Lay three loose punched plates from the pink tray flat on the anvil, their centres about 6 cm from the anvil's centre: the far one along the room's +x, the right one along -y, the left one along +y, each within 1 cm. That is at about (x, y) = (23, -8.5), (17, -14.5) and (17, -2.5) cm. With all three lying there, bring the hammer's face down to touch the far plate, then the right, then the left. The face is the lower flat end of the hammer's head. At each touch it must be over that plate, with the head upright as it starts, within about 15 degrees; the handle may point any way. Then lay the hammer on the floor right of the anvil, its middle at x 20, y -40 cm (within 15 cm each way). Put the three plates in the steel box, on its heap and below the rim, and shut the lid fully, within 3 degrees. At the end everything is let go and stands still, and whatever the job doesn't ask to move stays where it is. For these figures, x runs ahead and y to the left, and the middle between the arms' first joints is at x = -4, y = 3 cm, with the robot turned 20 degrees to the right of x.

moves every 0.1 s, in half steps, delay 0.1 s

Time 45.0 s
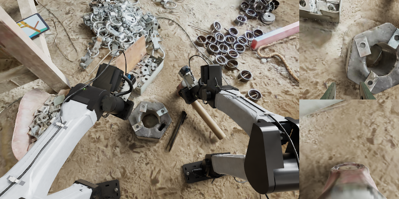C566 R543660335467583544584504555043 L479640304528592527586488451036

R466352553538488518490 L494476489519528488500
R463354556542486519490 L497478492514518491500
R462370554542486522490 L504476498511512494500
R461354543538486521490 L488476492517516491500
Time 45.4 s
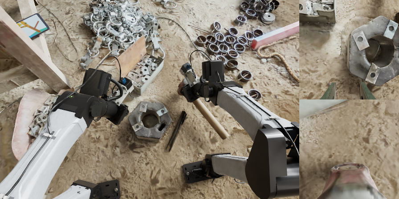C566 R543655336468583546584503554043 L478639302534590527581487443036

R462360539535486521490 L487478494517514491500
R461362543538486521490 L491476495515512492500
R461370549541486521490 L504476498512510492500
R460356542538486521490 L493478493515514489500
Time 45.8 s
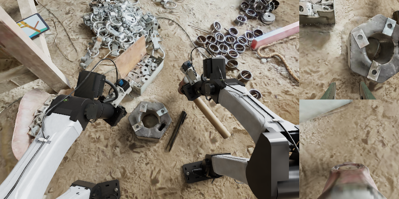C566 R543653336468583545584503554043 L476639302537588529579487440036

R462360539537486522490 L490478493514512491500
R462362542539486522490 L494480495511510494500
R441352530541496521490 L490484493514516491500
R442360526538496521490 L488486492512512492500
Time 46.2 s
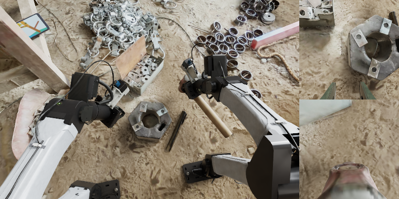C566 R543650336470584545584502554043 L474638301541586531576487436036

R446366527537494522490 L494486495511510494500
R439356523534502522490 L490482493517516491500
R447364525532502521490 L488486495514514491500
R452366529534500522490 L494486495512512492500
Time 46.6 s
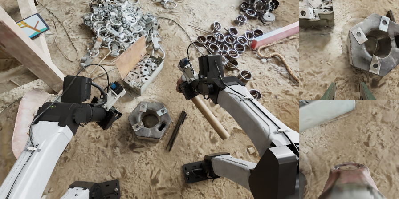C566 R539646334472585546586500551043 L471638300545583533573487433036

R446358527535504524490 L495484493515516492500
R453366525535502521490 L494484495512512492500
R433370512535510521490 L483484492518516489500
R415374501534516522490 L477484487522522485500
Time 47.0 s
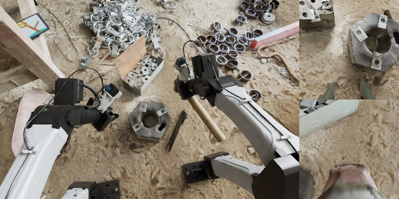C566 R535643333476584548588498548043 L469638300549580534570488429036

R403380491531524522490 L469484483526526483500
R404386484530530524490 L474482482529532483500
R413388486530536524490 L475480483530536481500
R420386493530542524490 L478480486532536483500
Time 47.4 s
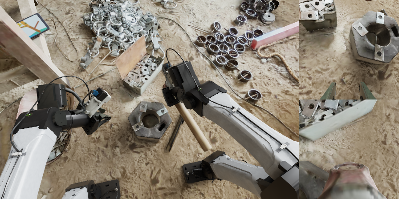C566 R521643323482585549590495542043 L461637297557573536563489423036

R422384494531546525490 L475484491533536481500
R419392494530548527490 L473480494536536481500
R422406491527548524490 L472478499537536483500
R432416492525542526490 L482470511538528491500
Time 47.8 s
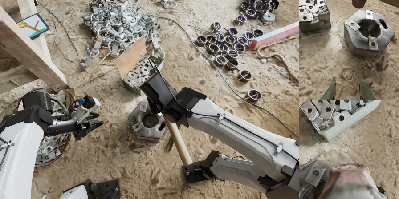C566 R510638315492584554595491529043 L456639294570564532551487415036

R439418499525534526490 L492470517535520497500
R449416505527528527490 L498470514525512499500
R455416511527524524490 L498476511515506498500
R463420515525518523490 L496478513511502497500
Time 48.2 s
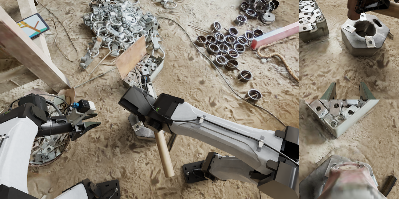C566 R504638310496583556598491519043 L456638294573560533544496410036

R467428519524514521490 L496480513508500497500
R471434520524512521490 L498484509506500497500
R473436518524510519490 L499490504
R473440518524508519490 L500496503
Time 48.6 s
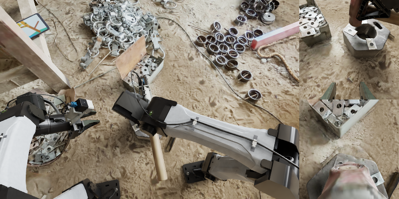C566 R501638308497582557598493516043 L455635296574558535543499410036

R473442518522508517490
R473444518522508517490
R476444521522508517490
R479440524521508519490
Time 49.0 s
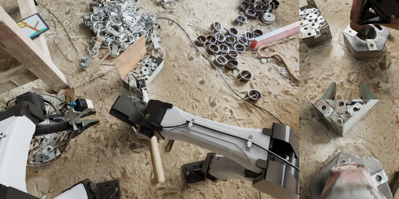C566 R500640307497582557599493516043 L455635296574558535543499410036

R483438525522506517490
R484438526521506516490
R484438526521506516490
R486438525521506516490
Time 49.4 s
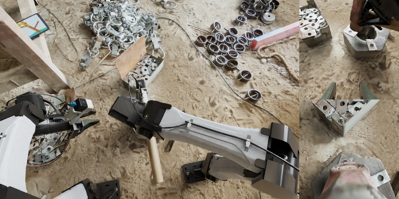C566 R499639307497582558599493515043 L455635296574558535543499410036

R487440523519506515490
R488446519515504513490
R492458512512502511490
R497472506506502508490
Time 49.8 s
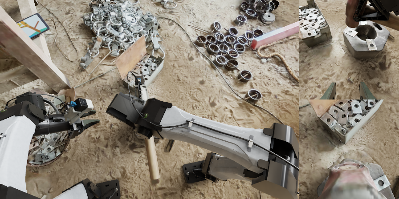C566 R497634310494577563599497512043 L455635296574558535543499410036

R500484500
R499494499
hold
hold
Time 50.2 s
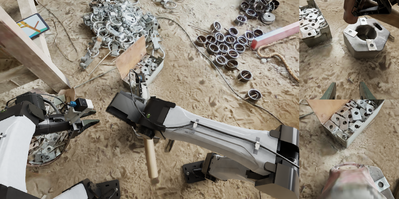C566 R497632311493576565599499512043 L455635296574558535543499410036

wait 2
R501518496493498499490
R500536494486498498490
R498554493486498498490
R497568492487498496490
R503578494490500493490
R515592489489500488490
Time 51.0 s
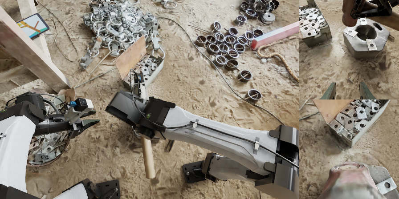C566 R494633310488576564599504513043 L455635296574558535543499410036

R518594489488500486490
R518588489488500486490
R514576491488500486490
R514572491488500486490
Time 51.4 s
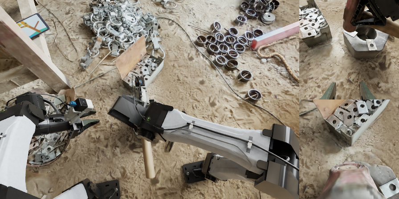C566 R495638310489577563599504513043 L455635296574558535543499410036

R515566492488500486490
R517564491489498485490
R517562491489498485490
R517560491489500485490
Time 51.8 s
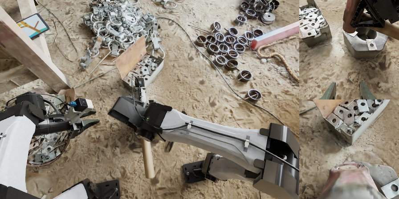C566 R495639310489577563599504512043 L455635296574558535543499410036

R517560491491500486490
R515558492491500486490
R515550492489500488490
R511530494493500493490
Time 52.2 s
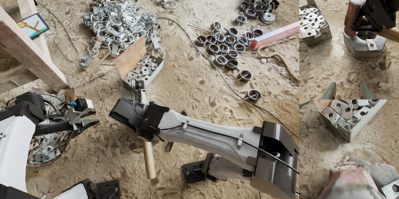C566 R496644310492578562599501512043 L455635296574558535543499410036

R507496495496500496490
R507472495496500496490
R506448497496500496490
R500426500
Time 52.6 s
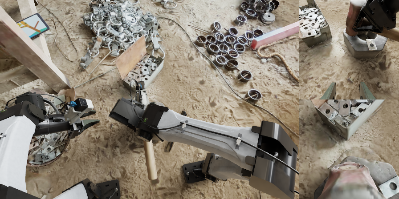C566 R499643308497581559599495513043 L455635296574558535543499410036

R514430502502500510490
R530438506508500515490
R551450500509500514490
R550460499509500508490
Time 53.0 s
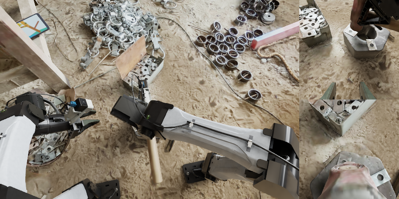C566 R503639307495582558599497512043 L455635296574558535543499410036

R544474496506498505490
R538480497506498503490
R539480495504498504490
R534476498504498504490
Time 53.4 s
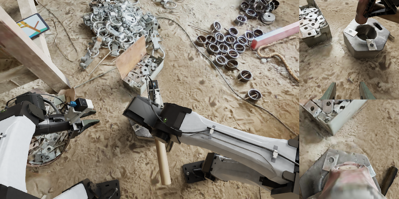C566 R510638306495581558599498511043 L455635296574558535543499410036

R528476499504496504490
R525480499506496503490
R524482497
R521482498
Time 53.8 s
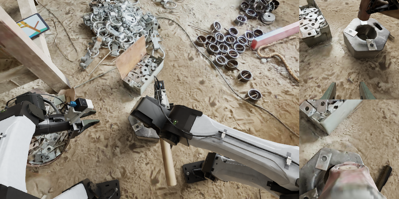C566 R513638305495581558599498512043 L455635296574558535543499410036

R520480499
R518480500
R513482501
R510482501
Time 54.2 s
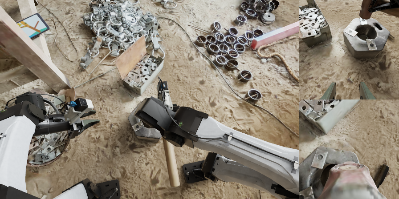C566 R515638305494581559599499512043 L455635296574558535543499410036

R506482500
R506482500
R504482501
R504482501
R504484501
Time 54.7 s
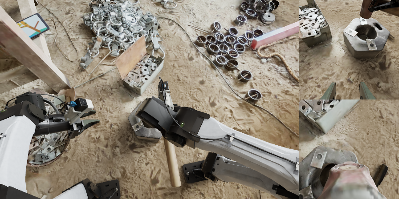C566 R516637305494580559599499512043 L455635296574558535543499410036

R503490503
R500494503
R499496501
R499496501
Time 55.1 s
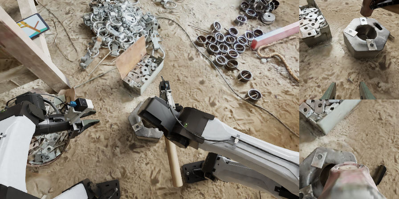C566 R516636305493580560599499513043 L455635296574558535543499410036

R499496501
R499496501
R499496501
R499496501
R499496501
R499496501
R499496501
R499496501
R497514503
R497530503
R499542504
R506554500
R511554497495500493490
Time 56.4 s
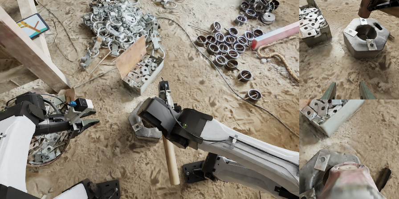C566 R515639306491579561599502513043 L455635296574558535543499410036

R508548497495500493490
R506542497495500493490
R504538496495500493490
R504534496495500493490
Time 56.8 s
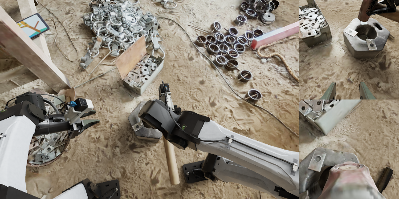C566 R516641306491579561599502512043 L455635296574558535543499410036

R506532497495500493490
R506530497497500494490
R504530496497500494490
R507524495495500493490
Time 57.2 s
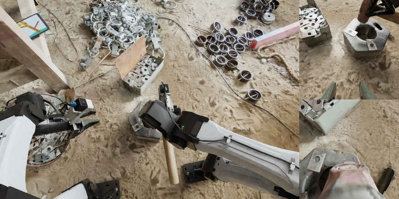C566 R516644306492579561599501512043 L455635296574558535543499410036

R503514497
R503514497
R503514497
R503490497
R503464497
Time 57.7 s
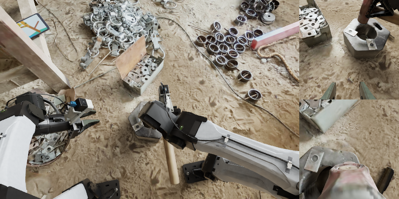C566 R516644306492579561599500512043 L455635296574558535543499410036

R500440497
R494418500
R456422492505498512490
R420430484509498519490
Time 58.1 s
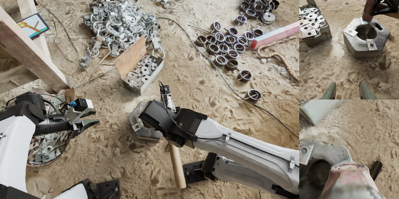C566 R519640304499582557599492513043 L455635296574558535543499410036

R415450475509500517490
R419464464505504515490
R426464468508508515490
R426456474511510518490
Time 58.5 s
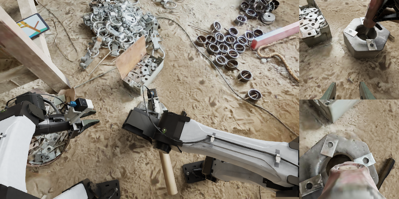C566 R507641297497583555598492517043 L455635296574558535543499410036

R444452487512510519490
R456452492512510516490
R463454493512510514490
R462454495511508512490
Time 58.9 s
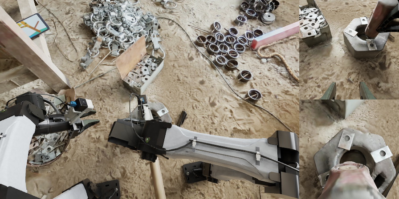C566 R500641293497583556599494515043 L455635296574558535543499410036

R460454491509506514490
R466454493509504514490
R471456496511504512490
R473456497511504512490
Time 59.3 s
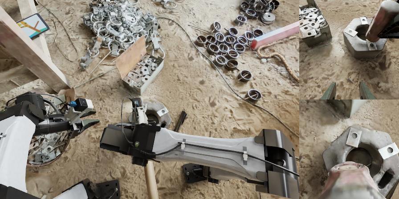C566 R496641291496583556599495514043 L455635296574558535543499410036

R473456497509504511490
R472454499509504511490
R476454500509504511490
R482454502511504512490
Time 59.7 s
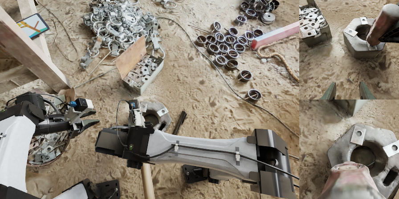C566 R493641290497583556599495513043 L455635296574558535543499410036

R488454505510502509490
R489454506510502509490
R489454506510502509490
R489454506510502509490
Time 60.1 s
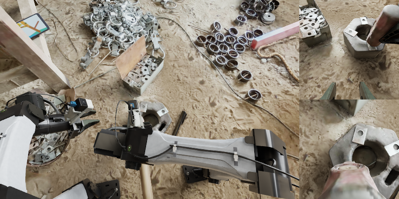C566 R493641289497582557599495513043 L455635296574558535543499410036

R489460506509502511490
R493472505506502508490
R500482503
R503488500
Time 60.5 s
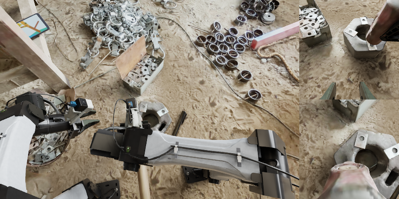C566 R492637290495580560599497512043 L455635296574558535543499410036

R500490500
R499490499
R499492499
R499494499
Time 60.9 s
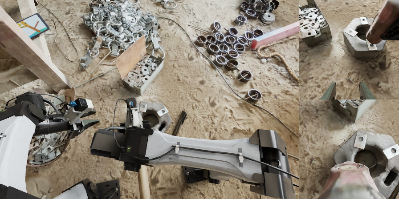C566 R492636290494580560599498512043 L455635296574558535543499410036

hold
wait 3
R500518500
R500534500
R501548499
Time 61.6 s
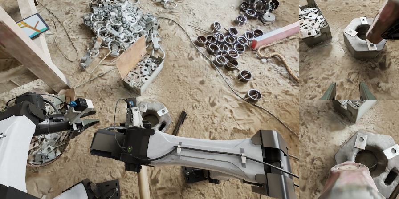C566 R490635290492579560599501512043 L455635296574558535543499410036

R513562498498500493490
R522566496498500487490
R521562498498500487490
R517554499498500490490
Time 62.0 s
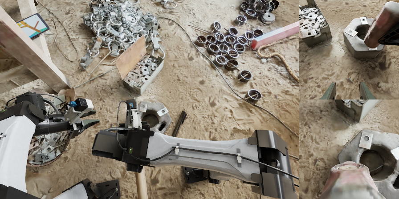C566 R490640290490579561599503512043 L455635296574558535543499410036

R517550499498500490490
R518546498498500487490
R518542498498500487490
R518540498498500487490
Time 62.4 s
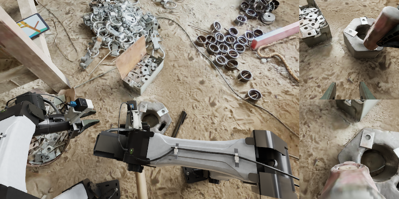C566 R490641290490579561599504512043 L455635296574558535543499410036

R518540498498500487490
R518540498498500487490
R515534498499500489490
R508526500498500493490
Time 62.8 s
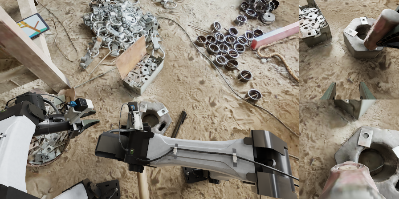C566 R491643290492579561599501512043 L455635296574558535543499410036

R506518500498500493490
R504494498497500494490
R506468497497500494490
R503444497
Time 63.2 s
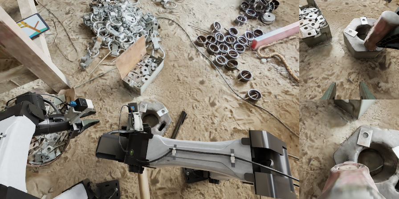C566 R492643290494579561599498512043 L455635296574558535543499410036

R493422499
R502428518499500513490
R522440536501500517490
R533454535501500511490
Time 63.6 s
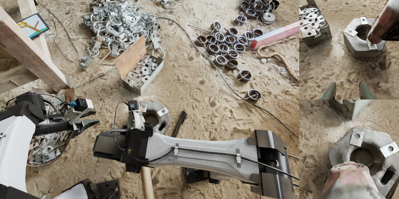C566 R494638291496580559599496512043 L455635296574558535543499410036

R556460540502498507490
R564468539502494504490
R576472544502494504490
R573470550503494503490 L514502499496498510500
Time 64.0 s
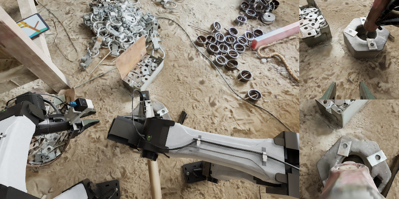C566 R505636298497580560600497509043 L455635296574558535543499410036

R565472553502492504490 L530506497491498519500
R561474555502490504490 L541506491486496525500
R540478533500488503490 L529508486484494518500
R533478535500486503490 L525516485480490519500
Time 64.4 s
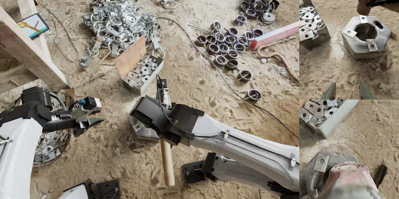C566 R517635308499579561600496506043 L461634296568565532541502409036

R528478547499486507490 L528520487480490522500
R539478562500488508490 L536518487480490528500
R525476541502486507490 L521514489484488521500
R518476540502484507490 L518516489483488522511
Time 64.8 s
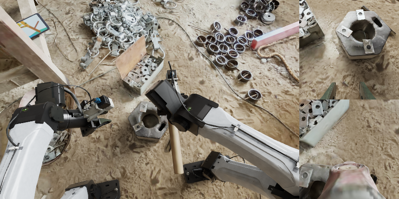C566 R525635317502580560600495505043 L467636295561575527542499409036

R511474550501482511490 L521514492483488528511
R519472568502484513490 L531510496485490532506
R508474551502484510490 L514502502491488525500
R501476552502482510490 L512498508494486524500
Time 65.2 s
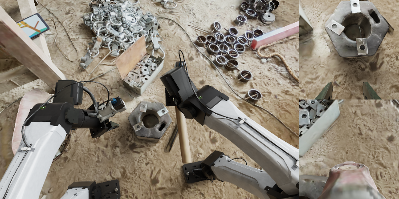C566 R533636325503580560600493504043 L472638293551584519542495410046

R496472564504480514490 L519500506491488527500
R503466583507482517490 L530500506490490532500
R495458565508484515490 L514504505491488525500
R489446571511482518490 L512506505490486526500
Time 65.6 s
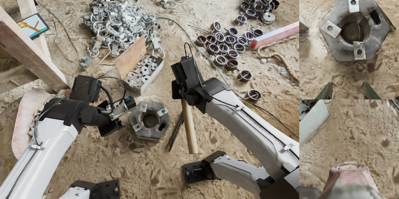C566 R539641332505583555599491504043 L478639293540590516544496410046

R486436584515480522490 L517504505490488529500
R497434602517482523490 L530504506489490533500
R489434581517482520490 L515502508494490524500
R491446576518482519490 L513504509496488526500
